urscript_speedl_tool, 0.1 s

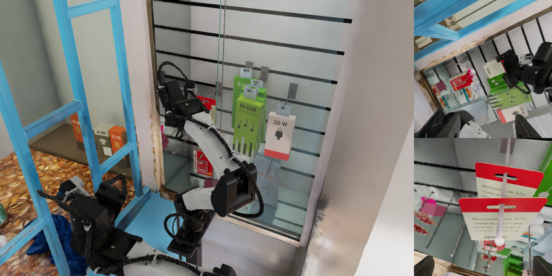R -52 521 963, 18 48 86, 98 2 -21, 94. L -228 547 649, 16 -3 99, 43 -90 -10, 55. Camera 847, 0 53 85, 100 0 0

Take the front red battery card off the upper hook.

speedl(in_tool([0.002, 0.029, 0.050, 0.07, 0.01, -0.10]), a=5) # right
rq_move(0) # right
speedl(in_tool([0.000, 0.000, 0.000, 0.00, 0.00, 0.00]), a=5) # left
rq_move(109) # left
